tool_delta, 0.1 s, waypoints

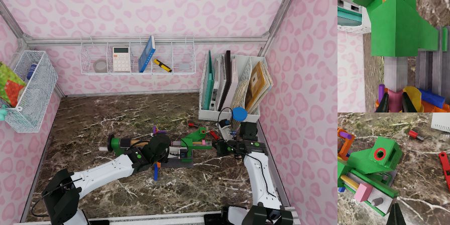R 204 813 391, -51 73 45, 85 35 39, 0. L 4 818 395, 42 66 62, -2 69 -72, 17. Camera 979, 0 82 57, 100 0 0

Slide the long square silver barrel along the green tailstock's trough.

R500489500506501500500 L514497497501505500483
